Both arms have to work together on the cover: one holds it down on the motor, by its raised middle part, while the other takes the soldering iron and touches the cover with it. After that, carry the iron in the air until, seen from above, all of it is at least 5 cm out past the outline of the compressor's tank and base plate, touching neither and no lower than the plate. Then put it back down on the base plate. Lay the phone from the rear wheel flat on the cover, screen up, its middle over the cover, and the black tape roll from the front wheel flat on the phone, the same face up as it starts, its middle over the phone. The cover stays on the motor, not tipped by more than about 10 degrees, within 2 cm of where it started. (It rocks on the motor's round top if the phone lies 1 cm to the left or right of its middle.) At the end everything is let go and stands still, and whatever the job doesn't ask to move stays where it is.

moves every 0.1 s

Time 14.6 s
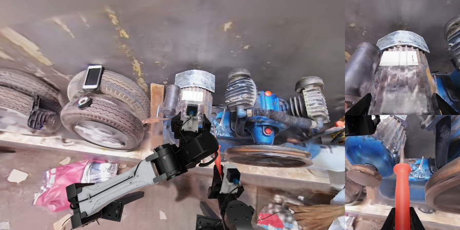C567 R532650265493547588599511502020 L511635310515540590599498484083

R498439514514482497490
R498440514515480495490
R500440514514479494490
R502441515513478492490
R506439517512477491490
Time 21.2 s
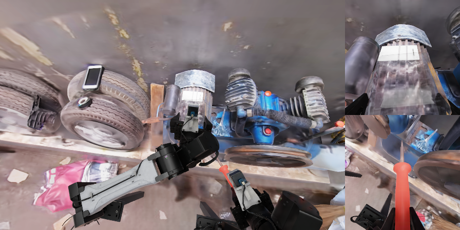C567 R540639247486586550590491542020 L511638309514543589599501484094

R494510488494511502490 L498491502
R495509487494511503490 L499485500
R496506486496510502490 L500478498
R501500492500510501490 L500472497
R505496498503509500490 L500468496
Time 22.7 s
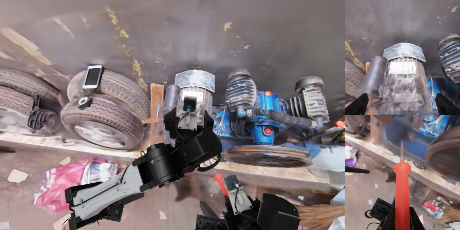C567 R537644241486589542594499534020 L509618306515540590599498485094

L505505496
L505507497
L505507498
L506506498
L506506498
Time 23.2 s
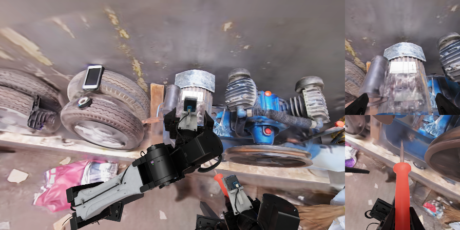C567 R537644241486589543594499534020 L509618305514541590599500484094

L506506498
L504504499
hold
hold
hold
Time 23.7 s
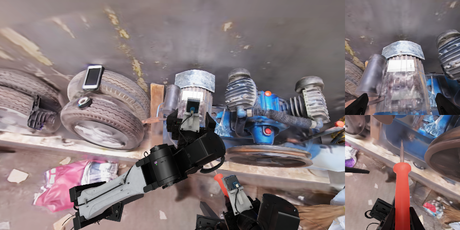C567 R537644241486589543594499534020 L510619305514542590599500484094

hold
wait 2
R500501506502504501490 L486494501
R501503513504508502490 L472488501
R502504516505510503490 L465483501
R504507519505511503490 L457474504501500496500
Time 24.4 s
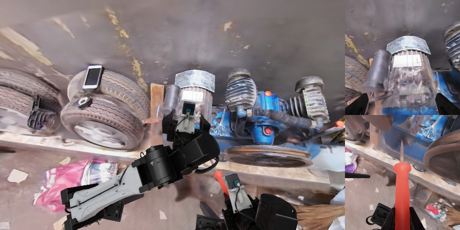C567 R536644244486587547596500529020 L504621304512544589599504484094

R505507520505512502490 L453473508502500494500
R505507522506512502490 L451482509501501496500
R505505517505510501490 L466487507500502497500
R505508518506512502490 L470489507500503497500
R503511519507513502490 L468493507500503497500
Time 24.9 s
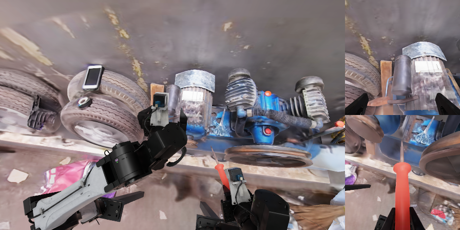C567 R536646249488584553598502518020 L488617308512544589599501486094

R502515521508514503490 L458497508499503499500
R504510518507512502490 L466491506501503497500
R505508520508514502490 L467487505502504496500
R504508521509514502490 L467489505501504497500
R503512521510515503490 L461494507500504498500
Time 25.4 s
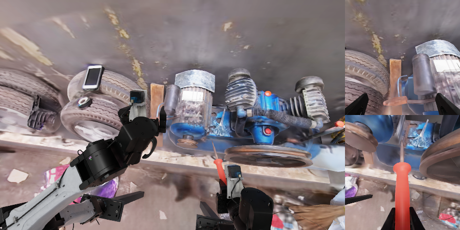C567 R535650253491580560600505508020 L474617310511545588599501487094

R505508518509513502490 L469493506501503498500
R505506519510514502490 L469494505501504498500
R504505521512515502490 L469495506501505498500
R503509521513516503490 L461498509500505498500
R505506518511514502490 L471495506501504498500
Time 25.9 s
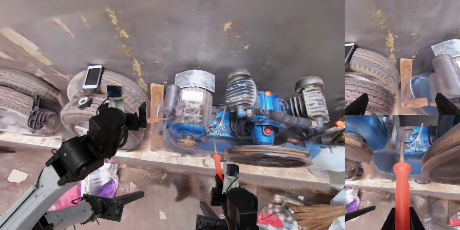C567 R533656257495574567599511496020 L456618315509548587599501489094

R506503519512515502490 L474495506502505498500
R505502521513515502490 L474497509502506498500
R504506521514516503490 L465502512501505498500
R506503517512514502490 L474498509502505498500
R506500518513514502490 L478496508502505498500
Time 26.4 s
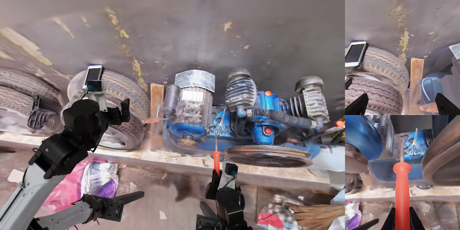C567 R533660262501567574598515485020 L443620320508550586600500490094

R505499519515515503490 L478498511503504498500
R502503520516515503490 L469502515502502498500
R504502516513513502490 L476500511503502498500
R505499517514514503490 L479499512503503498500
R505499518515515503490 L478500515504504498500
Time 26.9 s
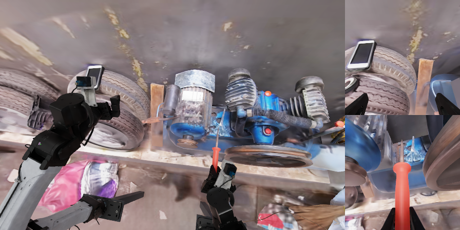C567 R531663266506558581595521477020 L432623326507551586600499493094

R502505519515515503490 L471503520503502499500
R503504515512512502490 L478503516503502499500
R505502515512513502490 L483505518503503499500
R504500516513513503490 L482509521502503499500
R502504516514513503490 L474513526
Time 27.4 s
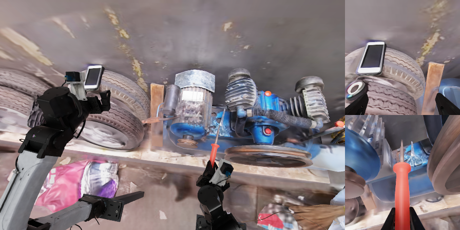C567 R529667270512551585592527471020 L420626333504551586600498497094

R504504513511511502490 L479510521
R505502512511510502490 L481509520502503500500
R505499513512510502490 L480507521503503500500
R503502513512510502490 L473509526503501500500
R503501510510509501490 L478505521504501500500
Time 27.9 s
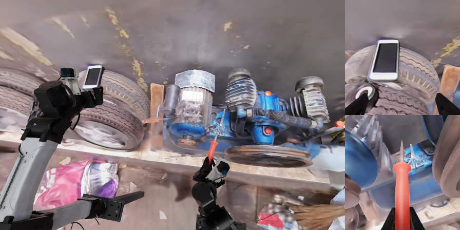C567 R528671274517546587589530466020 L408634341500555584600498501094

R504501510510509501490 L480502522504502500500
R505500511510509501490 L479498524505503500500
R505501512511509501490 L471500528505501500500
R506501508509508501490 L477497523506501500500
R505502510510507501490 L490492514506503500500
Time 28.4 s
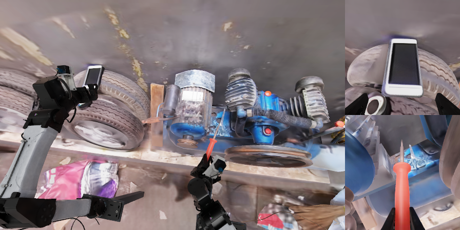C567 R527674278521542588587532464020 L398640348497557582600498505094

R504502513511507501490 L500484507507505500500
R504506517510507500490 L503481505507505500500
R504506518510506500490 L502483505507504500500
R503502521511502499490 L501484504507503500500
R503501523510499498490 L500485504506503500500
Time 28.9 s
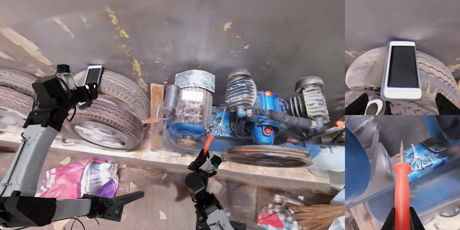C567 R526681284523537590586535463020 L398639350499555583600498503094

R504508526505494495490 L500487503505503500500
R503513529501489493490 L499490501504502500500
R506514531497486491490 L500492500503501500500
R505509533496483491490 L501493499
R503498535497482492490 L501495499
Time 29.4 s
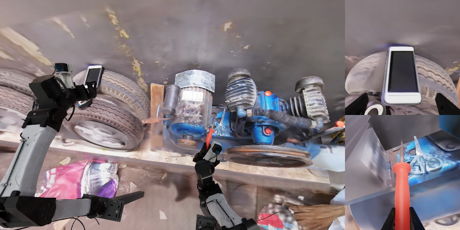C567 R531690295517543589592525470020 L398637351501552585600497501094

R501495533497481492490 L500496498
R500497527495481492490 L500496498
R500503520492481491490 L500497498
R501504516493485492490 L500498499
R502502514495489493490
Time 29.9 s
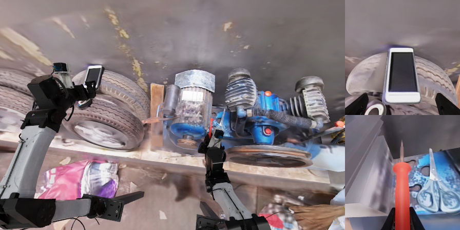C567 R533686306504545589597519486020 L398636350501551586600497501094

R502501512497492494490
R504499510498495495490 L500502500
R505499508499497496490
R504503506500498497490
R503507506500499497490
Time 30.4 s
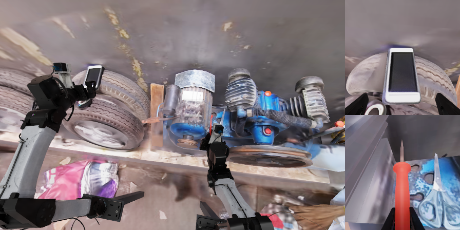C567 R533686309500548588598516491020 L398636350501551586600497501094

R503510505
R504507506
R504501508503500498490
R504497507503500498490
R504497506503500498490
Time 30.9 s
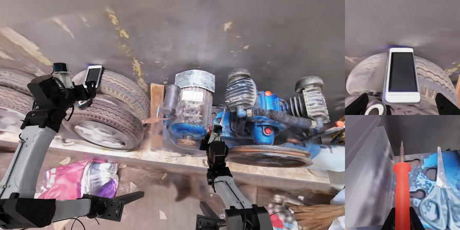C567 R533690309499550587598516492020 L398636350501551586600497501094

R504497505503500498490
R504498504503501498490
R505498504503501498490
R505498504503501498490
R504498503502501498490
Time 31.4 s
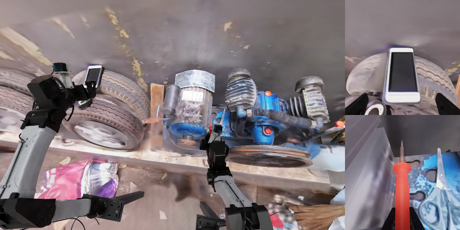C567 R533690310499549587598516492020 L398636350501551586600497501094

R503498502
R502498502
R502498501
R501499501
hold
hold
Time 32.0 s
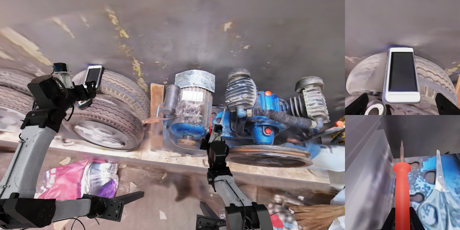C567 R534689310500548588599515492020 L398636350501551586600497501094

hold
hold
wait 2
R499502500 L500508508500499501500
R498504500 L499515516
R498503500 L498521523500498502500
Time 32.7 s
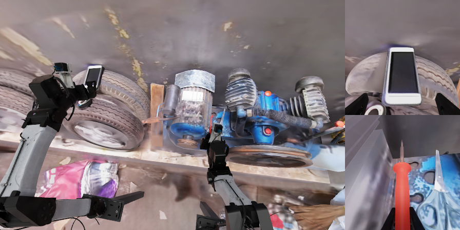C567 R534689310500548588599514492020 L398638352500552585600498501094

R499502500 L497525528501498502500
R500502499 L498522527502498502500
R499502499 L499517526504498502500
R499502499500500500514 L500512522504499502500
R499502499499500500508 L501510520504500501500
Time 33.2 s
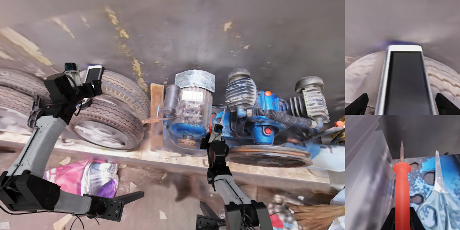C567 R534689311501547588599514492025 L396648360498554584600499503094

R500502499499500500507 L501510517504500501500
R500503498 L501510517504500501500
R500504498 L502508513
R500504498 L502506509
R500505497 L502504506
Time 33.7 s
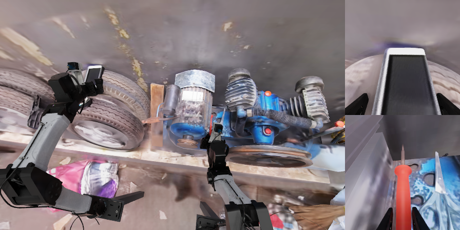C567 R534689311501547588599514492028 L396650363497552586600499503094

R500507496497500500500 L502504505
R500503493497500500500 L502504504
R499500490497500500500 L502505504
R504490490500503500500 L502506503500500500460
R508480490503506500500 L501506502499500500460
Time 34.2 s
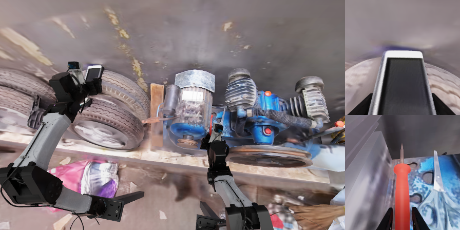C567 R535688310502547588599514490028 L396649364497550587600500503077

R507483485505510501500 L500505500499500500474
R504492478505512501500 L500505499499500500474
R502500473504514501500 L500505499499500500474
R504498473505516501500 L500505499
R506491474508518501500 L499492496
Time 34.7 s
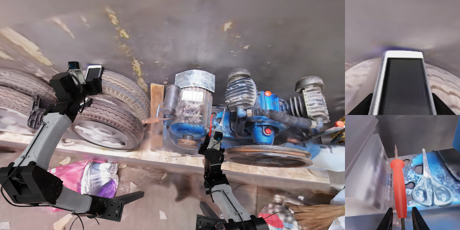C567 R534686303513544589597513479028 L396649365497550587600500503077

R507488473510519501500 L499480493
R507492468507518500500 L501469489
R507497463504516499500 L502459485
R506495462502511498500 L509451477501502500490
R505496462499507497500 L516444470504503499490
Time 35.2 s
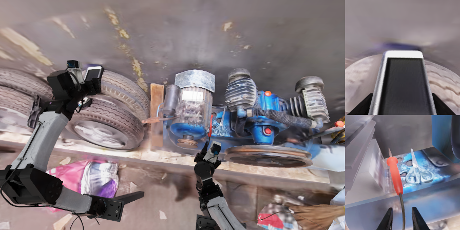C567 R532683291526537589594513467028 L397648361498556583600500503077

R504496462497504497500 L521437464506504499490
R504501472496503497500 L517440472508504499490
R505504474494501497500 L516442473509504499490
R506506475492498497500 L517447471509504498490
R504502472492496497500 L522447466508504498490
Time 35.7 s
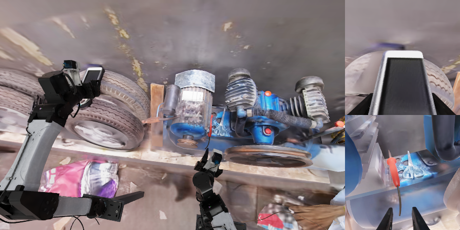C567 R532677283527536589594513467028 L404637352502556583600500498077

R502503478493496498500 L519450471509503498490
R499508479491494497500 L522452470509503497490
R499511479489492496500 L523458469508503497490
R497504478490490497500 L527461466506503497490
R497504483491491497500 L519464473506502497490
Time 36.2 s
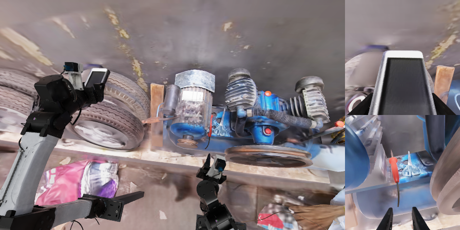C567 R532673277521538590595512473028 L416628342509553584600499490077

R498497487494492498500 L520464474507502497490
R498486490497493499500 L522466474508501497490
R498474491501494501500 L530465470508502496490
R499477493502495502500 L523467475508502496490
R500491495499497500500 L521467476508501496490
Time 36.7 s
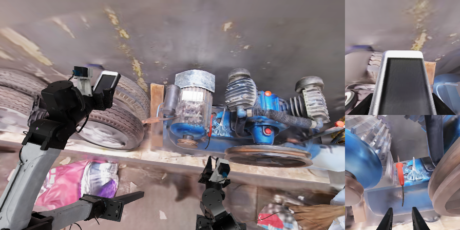C567 R532664274514536592597515479028 L428624335515552584599498484077

R500505496496497498500 L522470477508500496490
R499508497496498498500 L529472475508501496490
R499504498497498499500 L524473478507501495490
R500503499 L521471478508500495490
R500502499 L521470478508499495490
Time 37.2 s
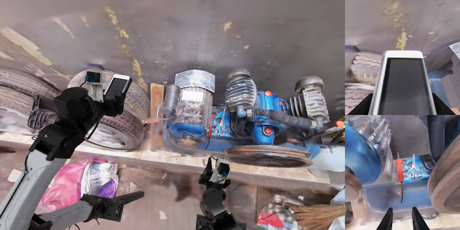C567 R532666273513539591597514480028 L440623329520551583598497479077

L526470475508500495490
R499498500 L521470478508501495490
R499497500 L519471480508500494490
R500497500 L520470481508499494490
R500497500 L526470479508500494490
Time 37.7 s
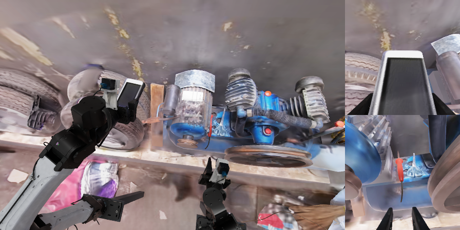C567 R531666273513540591597513481028 L455622321525550583596498473077

L520470483508500493490
L520471488508498493490
L523471491508497493490
L530471491508497493490
L538472492507498493490
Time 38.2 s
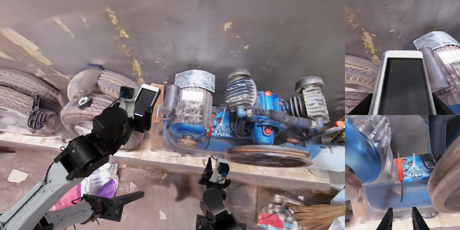C567 R531666273513540591597513481028 L470623315529549582595498467077

L536472495507496492490
L532472497507495492490
L531474498506494493490
L531475499506494493490
L531476500506494493490
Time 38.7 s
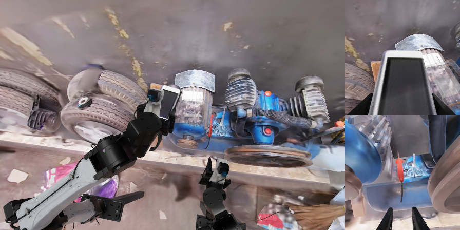C567 R531666273513540591597513481028 L488623313530547583594498466077

L531479500505494493490
L531480500505495494490
L528480500505495494490
L516478500504495494490
L511478500504495494490
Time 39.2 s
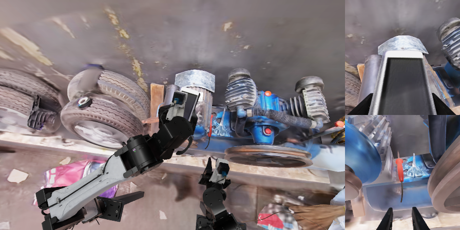C567 R531666273513540591597513481028 L504626312531546583594498466077

L508476501504494494490
L509476501504495494490
L508478500504495494490
L505480500504496495490
L502480501504496495490
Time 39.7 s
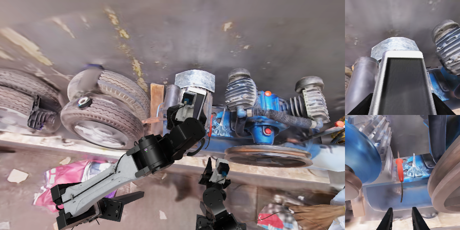C567 R531666273513540591597513481028 L510626312530546584595498467077

L501478501504496495490
L501476501504496495490
L501476501504496495490
L500477500503496495490
L497479500503496495490
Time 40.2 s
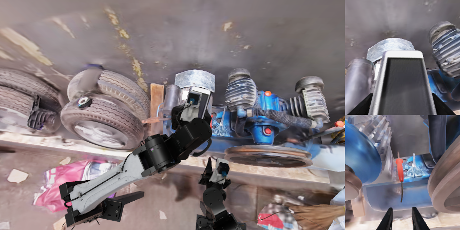C567 R531666273513540591597513481028 L514626312530545584595498468077

L495479500503496495490
L493479501503496496490
L492478501503496495490
L493478501504497495490
L492478501504497495490
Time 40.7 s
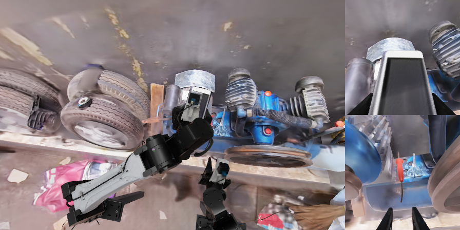C567 R531666273513540591597513481028 L514626312529545584595498469077

L493479501503497495490
L494480500503498495490
L495481499503499496490
L496487499502499497490
L497489499
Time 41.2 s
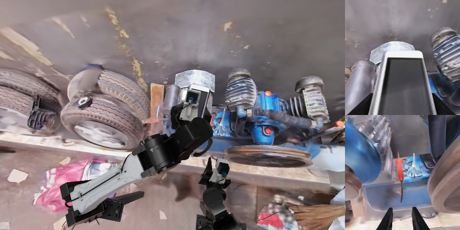C567 R532666273513540591597513481028 L513623312528543586596496471077

L498491499
L499492499
L500495499
hold
hold
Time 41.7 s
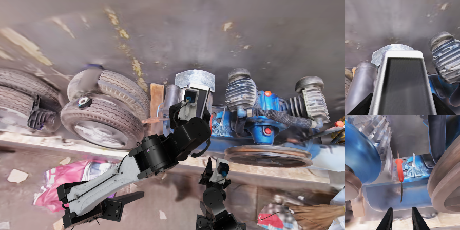C567 R532666273513540591597513481028 L512621312528541586596495471077

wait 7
L500509501
L500517501
L499522501
L499523501
L500518502
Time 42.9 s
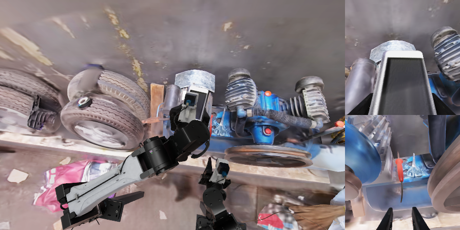C567 R532666273513540591597513481028 L512626312528542586596495471077

L500514501
L499509501
L498506501
L498505500
L497506500
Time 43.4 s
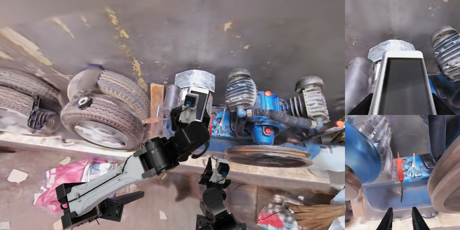C567 R532666273513540591597513481028 L513627312529540587595493471077

L497507500
L498507500
L499505501500500501519
L499503501500500500519
L499502501500500500516
